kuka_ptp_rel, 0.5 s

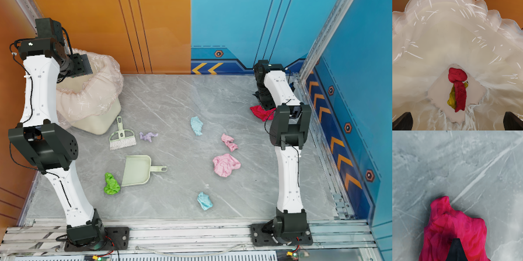R joints 1 148 138 -76 21 76, 510 -357 42, 6 -37 -93, -97 -24 4, 0. L joints 9 122 135 -69 -5 -8, 510 405 261, 54 19 -82, 33 -94 0, 91. Camera -110 1 851, 53 -3 -85, -3 -100 2

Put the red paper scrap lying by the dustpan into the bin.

L: PTP_REL {A1 0.17, A2 0.28, A3 0.79, A4 -0.46, A5 0.39, A6 -0.04}
L: GRIP(91.9)
